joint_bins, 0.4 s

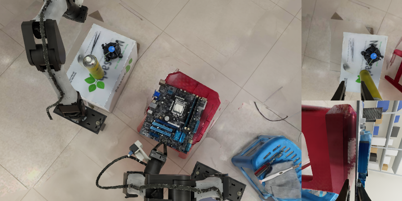R joints 114 128 61 -73 63 54, 48 -52 485, 96 5 -29, 29 1 96, 14. L joints 29 112 79 -42 6 21, 373 498 505, 27 3 -96, 13 -99 1, 26. Camera -23 -29 1552, 18 9 -98, 44 -90 0

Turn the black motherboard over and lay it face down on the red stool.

126 111 129 115 130 124 0 128 128 128 128 128 128 70
